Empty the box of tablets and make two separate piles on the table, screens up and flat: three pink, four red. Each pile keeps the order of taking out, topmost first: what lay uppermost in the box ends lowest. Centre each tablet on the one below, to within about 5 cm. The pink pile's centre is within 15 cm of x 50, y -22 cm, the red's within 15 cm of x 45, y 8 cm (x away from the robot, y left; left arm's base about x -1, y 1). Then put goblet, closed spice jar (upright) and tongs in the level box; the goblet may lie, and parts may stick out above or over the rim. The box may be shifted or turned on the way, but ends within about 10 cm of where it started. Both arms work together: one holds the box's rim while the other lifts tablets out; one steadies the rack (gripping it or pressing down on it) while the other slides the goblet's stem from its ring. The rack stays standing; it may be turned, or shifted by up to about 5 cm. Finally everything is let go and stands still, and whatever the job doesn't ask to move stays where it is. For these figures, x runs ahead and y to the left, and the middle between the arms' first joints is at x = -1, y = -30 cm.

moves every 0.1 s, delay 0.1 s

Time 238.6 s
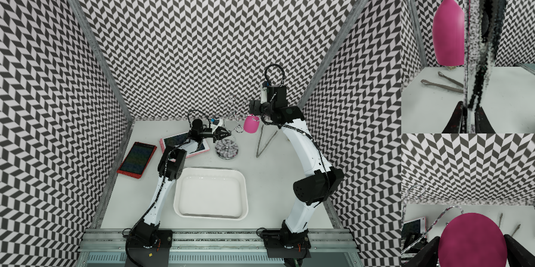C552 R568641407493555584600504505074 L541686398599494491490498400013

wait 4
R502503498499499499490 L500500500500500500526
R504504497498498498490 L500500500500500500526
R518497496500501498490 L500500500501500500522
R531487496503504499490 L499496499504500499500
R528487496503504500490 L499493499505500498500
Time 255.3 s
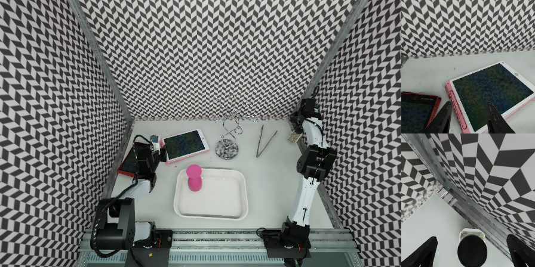C552 R652691419551573545567500426083 L448684380514528595599501486039

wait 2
R500497506503500499500
R502493510507501498500
R500498508507501498500
R499505504507501498500
R496516498504500498500
R495511497505499498500
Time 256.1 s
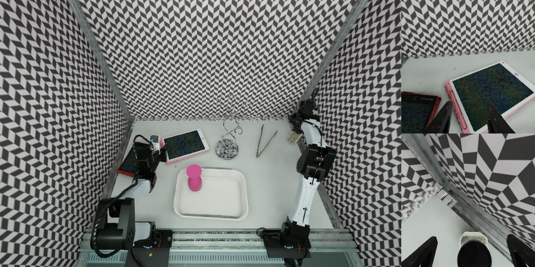C552 R652698419552573545566500425083 L448684380514528595599501486039

R496499502509499497500
R497489507511499497500
R497484509512499497500
R497485506509499497500
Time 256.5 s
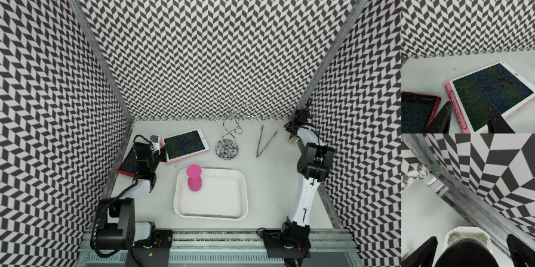C552 R652710417551574543566498425083 L447684380514528595599501486039

R496486503506499498500
R495485501505499499500
R495484501504499499500
R495487499503499499500
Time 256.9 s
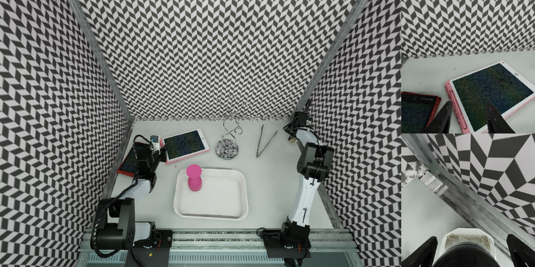C552 R652713416552574544566499425083 L447684380514528595599501486039

R495487499503499499500
R494490498
R494490499502499499500
R495487500503499499500
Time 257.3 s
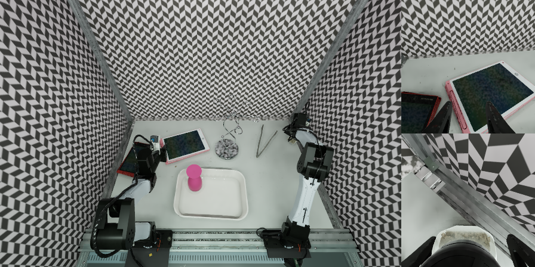C552 R651716415551575542566497425083 L447684380514528595599501486039

R496483502504499499491
R496483502504499499491
R496483502504499499495
R496483502504499499500
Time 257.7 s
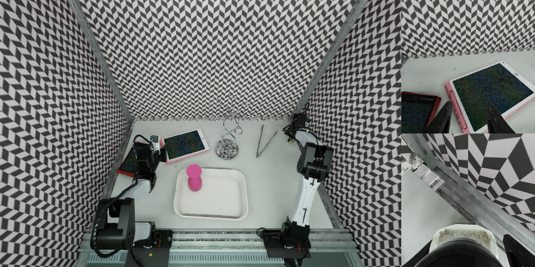C552 R651716415551575542566497425074 L447684380514528595599501486039

R496483502504499499500
R496483502504499499500
R498483503504499499462
R499488503503500499462
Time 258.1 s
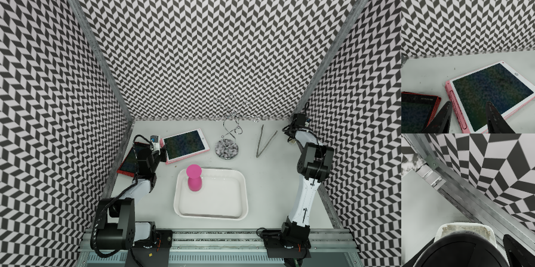C552 R650714415551574543566498425065 L447684380514528595599501486039

R500496501501500500480
R500501500500500500485
R500501500500500500485
R500501500500500500485
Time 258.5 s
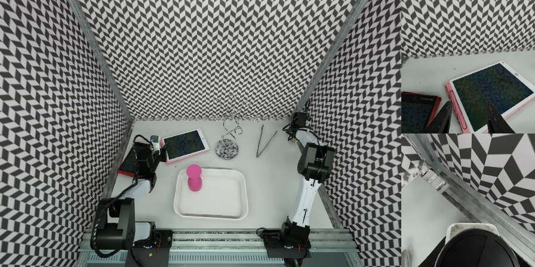C552 R650712415552573545566499425052 L447684380514528595599501486039

R501500501
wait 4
R498502492495500501490
R496503484490500503490
R494482490494499502490
R494459499500499500490
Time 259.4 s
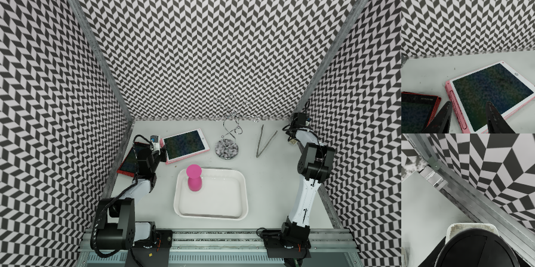C552 R650713414551575542566497425052 L447684380514528595599501486039

R484451500504496499490
R473447499506494499490
R463457491504491499490
R458473486500490500490
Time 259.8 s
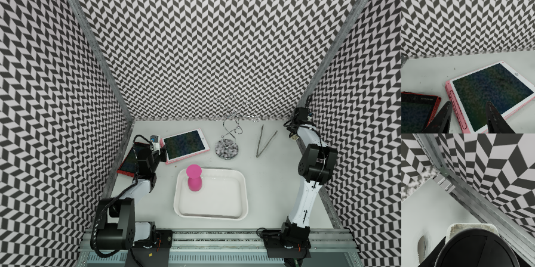C552 R645699414550573547569500427052 L447684380514528595599501486039

R463489485498491501490
R464496484497490501490
R463496482497489501490
R461492481498488500490
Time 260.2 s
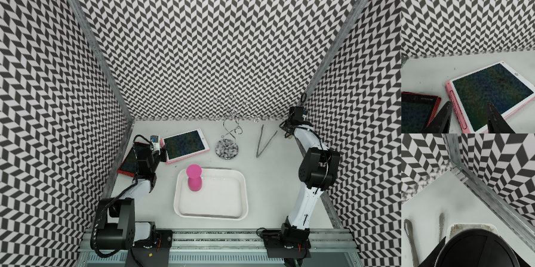C552 R634694410546572551574500433052 L447684380514528595599501486039

R459487482500486500490
R458486482501486500490
R459489481500486500490
R472493488500489500490
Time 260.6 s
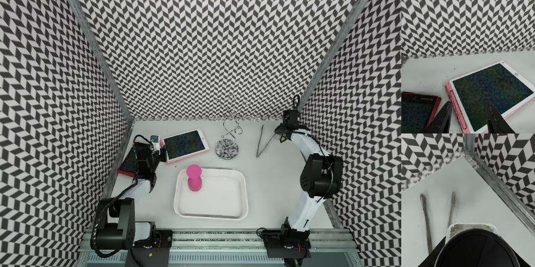C552 R619691402539574555582499443052 L447684380514528595599501486039

R472496487499489500490
R470498484499488500490
R462498478498486500490
R469496485499488500490
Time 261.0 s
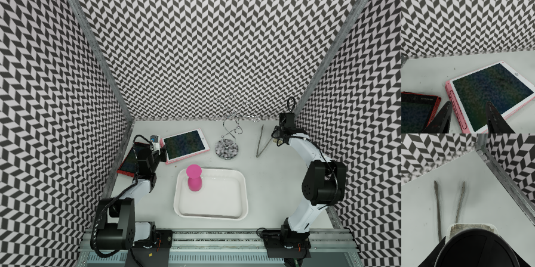C552 R612689398534574558587499450052 L447684380514528595599501486039

R470494485500487500490
R470498482499487500490
R464501475498484500490
R470500482499487500490
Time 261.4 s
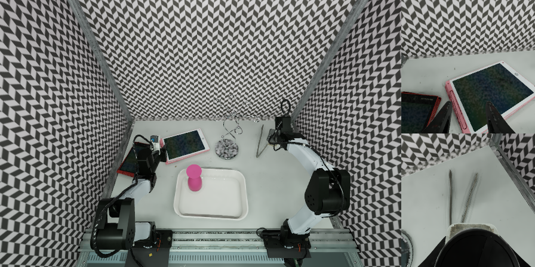C552 R600687391526574562593499463052 L447684380514528595599501486039

R471499482499486500490
R470500481499486500490
R464502475498483500490
R471502482498487500490
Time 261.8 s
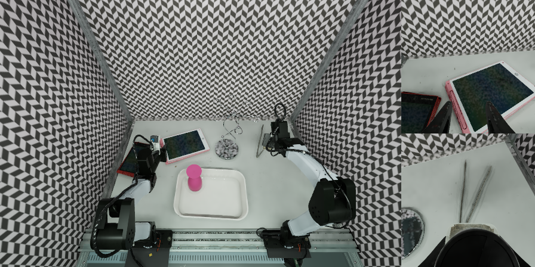C552 R591686384517574565597500475052 L447684380514528595599501486039

R472501481498486500490
R471504478498485500490
R466506472497483500490
R462505470497481500490
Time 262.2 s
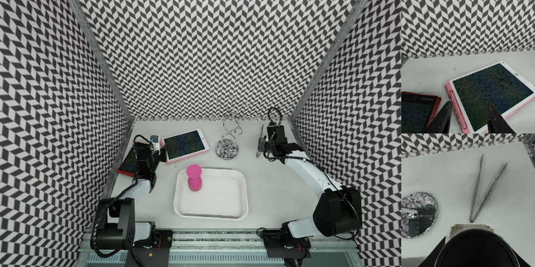C552 R581685378508573567599500488052 L447684380514528595599501486039

R462503471498480500490
R466506471497481499490
R466508469497481499490
R465508468496480499490
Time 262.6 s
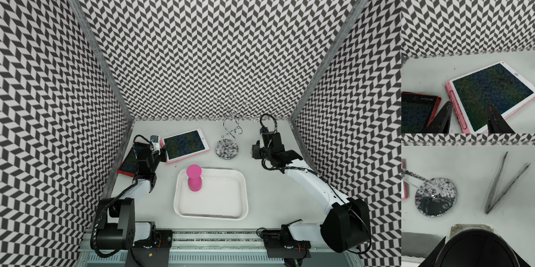C552 R570683370495572569600501506052 L447684380514528595599501486039

R468509470496481499490
R468508469497480498490
R468509467497480498490
R471510470497481498490
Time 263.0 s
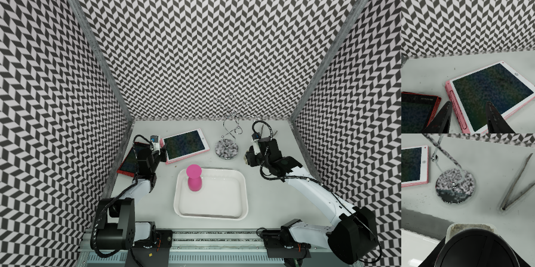C552 R559683361483572567597500524052 L447684380514528595599501486039

R470508470497481499490
R470509469497480499490
R473509471497482499490
R471508470498481499490
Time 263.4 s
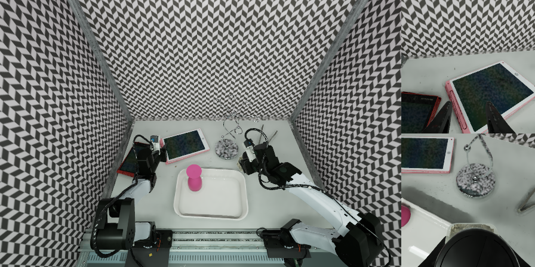C552 R550683353471571564591500542052 L447684380514528595599501486039

R468507470500480500490
R474507476500484499490
R473507481502485502490
R470506487505486504490
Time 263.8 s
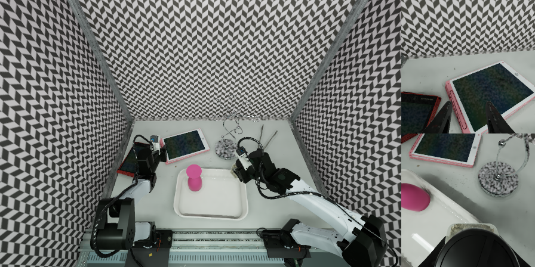C552 R542684345461571558583500556052 L447684380514528595599501486039

R472516490506488505490
R475523494506490505490
R484531499504493504490
R489535501503495503490
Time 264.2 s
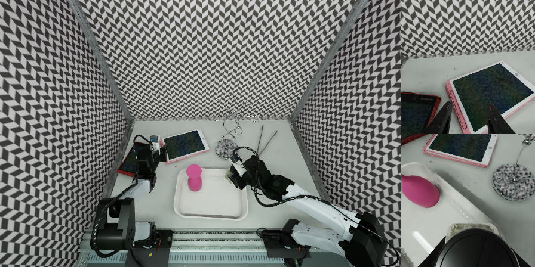C552 R535689341454568556577500564052 L447684380514528595599501486039

R491529502502496502490
R493528500500497500490
R494523499499497500490
R495523498499497499490
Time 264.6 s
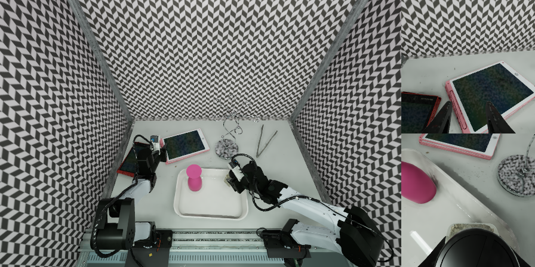C552 R535700340452568556576500565052 L447684380514528595599501486039

R498524496498497499490
R497518497498497499490
R498515497498497499490
R498513497497497498490
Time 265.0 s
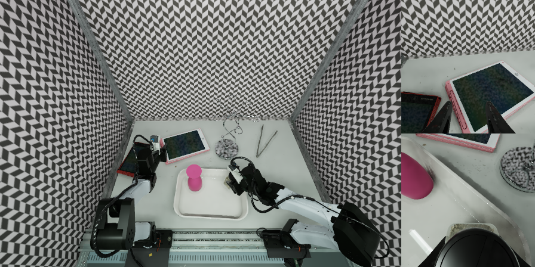C552 R535705340453569555576500565051 L447684380514528595599501486039

R499516495497497498490
R500518494496497497490
R501519493496497497490
R501518493496497497490
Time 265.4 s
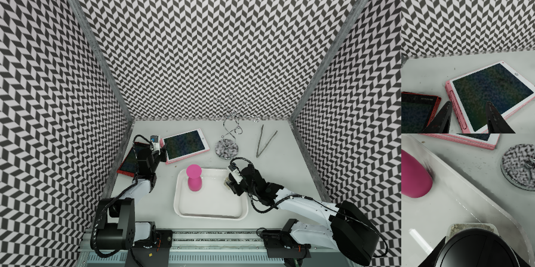C552 R535707339453570555576500565051 L447684380514528595599501486039

R500517494496497497490
R499514495496497497490
R499512495497497498490
R498510496497497498490
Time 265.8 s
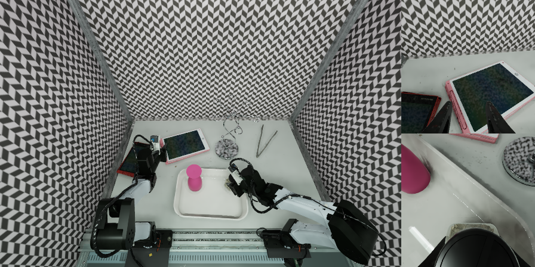C552 R536709339455571554576499565051 L447684380514528595599501486039

R498509496497497499490
R498509496498497499490
R498509496498497499490
R499508496498498498490
R499506497
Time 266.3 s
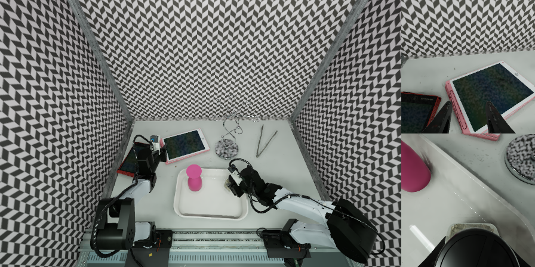C552 R536711338454572552575500566051 L447684380514528595599501486039

R500503498
hold
hold
hold
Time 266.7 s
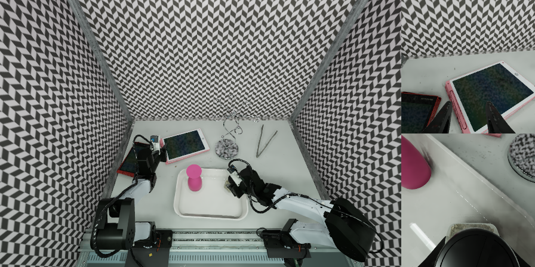C552 R536712338454573551574500567051 L447684380514528595599501486039

R500500500500500500523
R500500500500500500523
R501500500500500500517
hold
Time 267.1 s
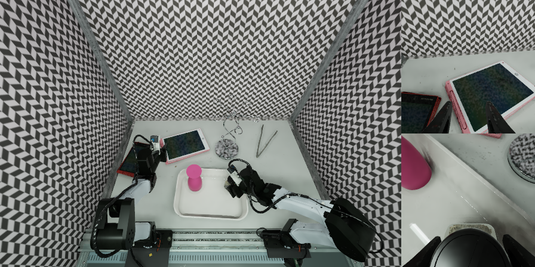C552 R535711338454573551574500567073 L447684380514528595599501486039

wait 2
R508507491495500495500
R516513483490500491500
R515497484490500491500
R512480488492501493500
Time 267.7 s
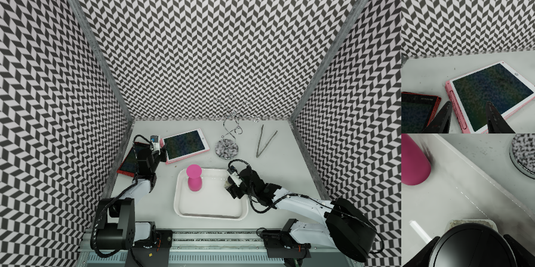C552 R537712336456575549574499568073 L447684380514528595599501486039

R509463494494502496500
R505453499497504500500
R509453505498507502500
R513458508497511503500
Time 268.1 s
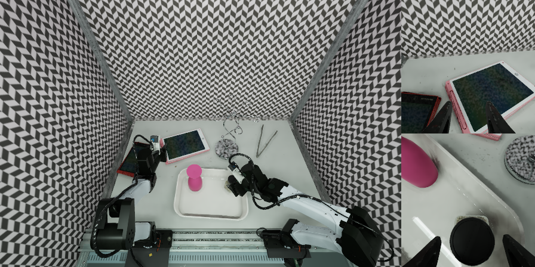C552 R537700336457576548574500568073 L447684380514528595599501486039

R524470514495516502500
R531478518493520501500
R539488520492522499500
R542493520491523498500
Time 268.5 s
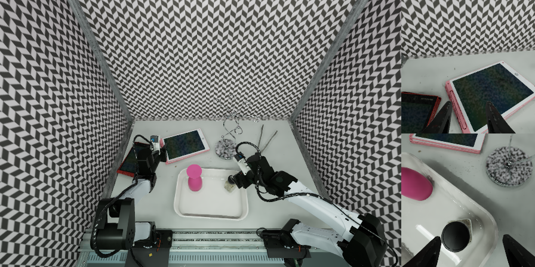C552 R543690341461576552582503557073 L447684380514528595599501486039

R532498513492518498500
R532500514491518497500
R536498516490519497500
R531496516492517498500
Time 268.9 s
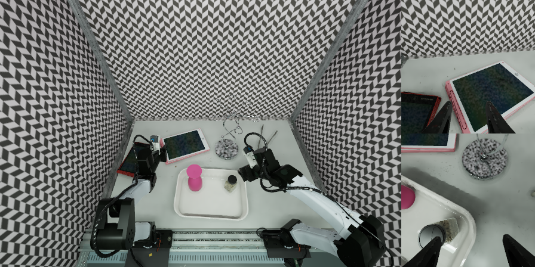C552 R552690346470580553590506543073 L447684380514528595599501486039

R533495517492518498500
R534496517491518498500
R529497515492516498500
R533497518492517498500
